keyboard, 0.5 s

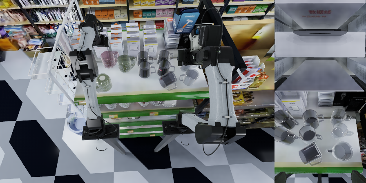R 239 531 461, -4 77 64, 100 1 6, 92. L -265 714 734, -3 91 42, 100 1 5, 91. Camera 827, -1 88 47, 100 1 0

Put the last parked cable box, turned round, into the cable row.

L> r59 i5
